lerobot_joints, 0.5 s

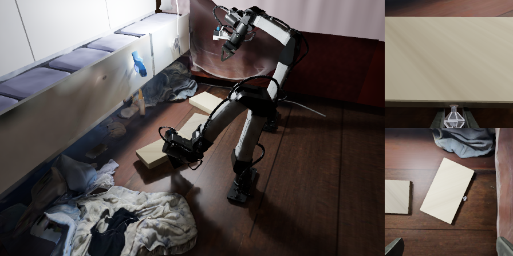R joints -12 76 98 -85 -5 -12, 269 -290 310, 47 -1 -88, 2 -100 2, 94. L joints 26 79 28 -8 44 42, 295 265 57, 64 -46 -62, -52 -85 10, 19. Camera -162 1102 851, 34 -76 -56, -91 -40 0
{"right_j1.pos": -12.0, "right_j2.pos": 76.0, "right_j3.pos": 98.5, "right_j4.pos": -84.9, "right_j5.pos": -5.2, "right_j6.pos": -12.0, "right_grip.pos": 100, "left_j1.pos": 26.1, "left_j2.pos": 79.3, "left_j3.pos": 28.1, "left_j4.pos": -8.2, "left_j5.pos": 43.6, "left_j6.pos": 41.8, "left_grip.pos": 20}

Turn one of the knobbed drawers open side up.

{"right_j1.pos": -12.0, "right_j2.pos": 76.0, "right_j3.pos": 98.5, "right_j4.pos": -84.9, "right_j5.pos": -5.2, "right_j6.pos": -12.0, "right_grip.pos": 100, "left_j1.pos": 12.5, "left_j2.pos": 63.5, "left_j3.pos": 41.0, "left_j4.pos": -44.9, "left_j5.pos": 29.9, "left_j6.pos": 21.3, "left_grip.pos": 0}
